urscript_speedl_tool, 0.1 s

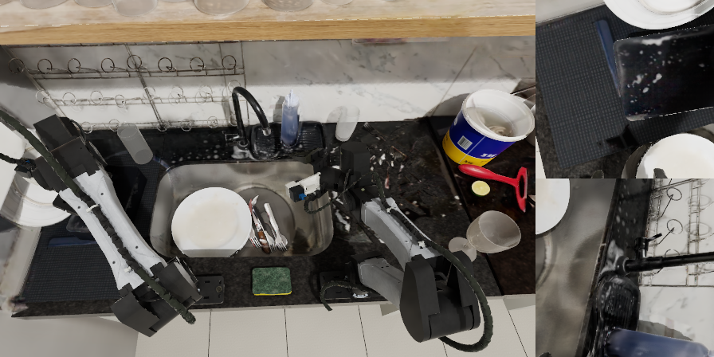R 76 701 444, -74 42 52, -14 -86 50, 84. L -404 590 294, -51 85 10, 22 1 98, 29. Camera 872, 0 86 51, 100 0 0

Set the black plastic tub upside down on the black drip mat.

speedl(in_tool([-0.025, -0.004, -0.028, -0.03, -0.05, 0.14]), a=5) # right
rq_move(23) # right
speedl(in_tool([0.000, 0.000, 0.000, 0.00, 0.00, 0.00]), a=5) # left
rq_move(173) # left
